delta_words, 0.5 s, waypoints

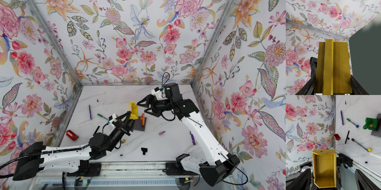R 1 547 362, -86 47 20, 48 88 0, 76. L -60 556 316, 59 -28 75, -42 -91 -1, 52. Camera 901, 0 77 64, 100 0 0

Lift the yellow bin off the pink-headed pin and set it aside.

R left 15 up 14 near 8 ccw 1 tipleft 2 close 1 L left 7 up 1 near 4 tipright 1 close 41
